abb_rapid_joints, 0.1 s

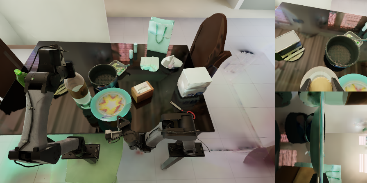R joints 88 109 38 61 58 -80, 155 88 123, 87 49 -11, 11 3 99, 7. L joints -3 67 94 -64 -10 -10, 303 326 379, 79 14 -59, 20 -98 3, 29. Camera -193 4 897, 57 -3 -82, -2 -100 2
T_ROB_R: MoveAbsJ [87.9,109.1,38.4,61.2,57.8,-80.4], vmax, fine, tool0;
T_ROB_R: g_MoveTo 6.9;
T_ROB_L: MoveAbsJ [-3.2,66.6,93.9,-63.8,-10.2,-10.4], vmax, fine, tool0;
T_ROB_L: g_MoveTo 29.3;

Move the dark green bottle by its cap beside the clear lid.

T_ROB_R: MoveAbsJ [85.8,113.3,37.7,57.2,56.5,-75.6], vmax, fine, tool0;
T_ROB_R: g_MoveTo 0.0;
T_ROB_L: MoveAbsJ [-4.3,66.2,89.9,-61.2,-15.5,-12.7], vmax, fine, tool0;
T_ROB_L: g_MoveTo 14.3;
